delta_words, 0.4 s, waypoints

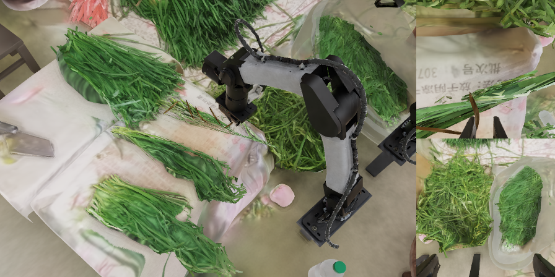R 464 633 735, -28 89 36, 76 -2 65, 93. L 76 894 516, 2 100 -4, 70 -4 -71, 20. Camera 941, 0 89 46, 100 0 0

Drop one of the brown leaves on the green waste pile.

L left 4 down 10 away 5 tipaway 1 tipleft 1 close 1
